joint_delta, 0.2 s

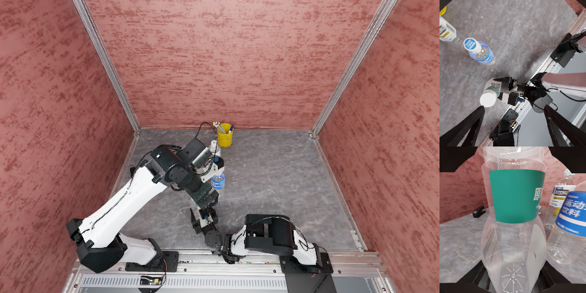R joints 82 128 48 72 54 6, 193 133 78, 88 48 -6, 48 -88 0, 57. L joints -45 79 97 -88 10 1, 163 92 284, 10 -37 -92, -76 -63 17, 91. Camera -118 51 875, 64 -1 -77, 1 -100 2

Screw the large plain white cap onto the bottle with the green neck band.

R500500500500500500467 L501498500502500498501
